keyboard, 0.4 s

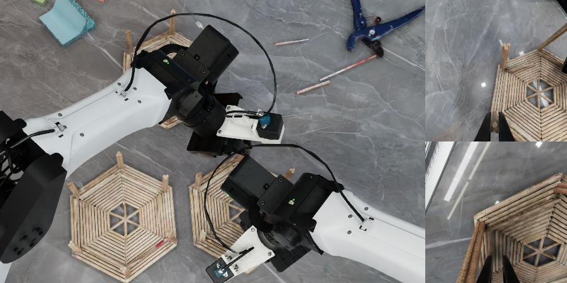R 127 840 144, -8 100 0, -58 -4 82, 14. L 95 797 289, 62 76 -20, -33 2 -94, 10. Camera 875, 5 94 35, 100 -5 0

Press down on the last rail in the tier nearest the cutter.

R> x1 L> x3
